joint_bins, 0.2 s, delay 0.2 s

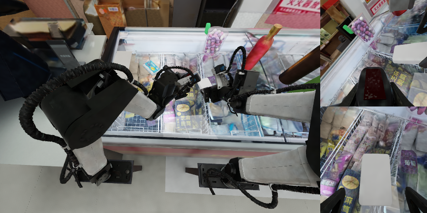R joints -5 93 31 17 -18 -19, 370 -208 26, 69 26 -67, 36 -93 2, 92. L joints -40 113 42 53 -3 34, 382 -80 76, 76 -57 -30, -63 -55 -54, 43. Camera 23 10 545, 42 3 -90, 4 -100 -2

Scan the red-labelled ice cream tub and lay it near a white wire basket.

129 136 131 131 127 129 225 128 128 128 128 128 128 53
